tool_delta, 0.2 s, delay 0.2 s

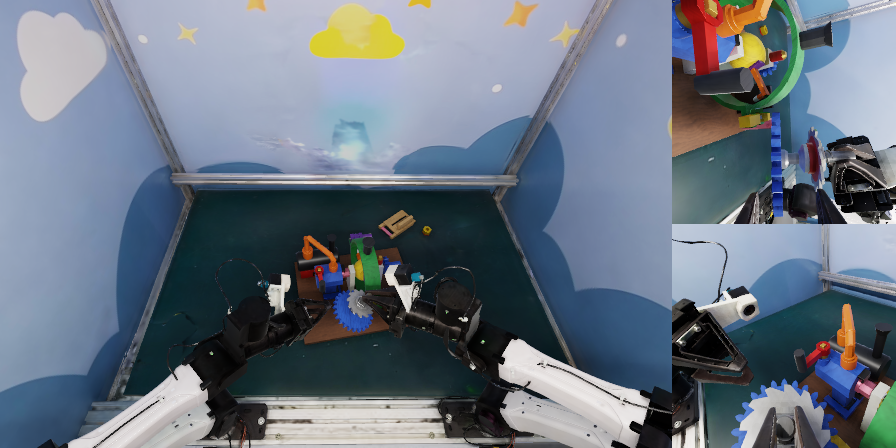R 82 645 329, -89 18 43, 46 19 87, 12. L -20 677 315, 79 31 52, 36 -93 0, 36. Camera 879, 1 77 64, 100 -2 0

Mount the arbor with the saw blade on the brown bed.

R499500500501499500488 L500500500500500500499
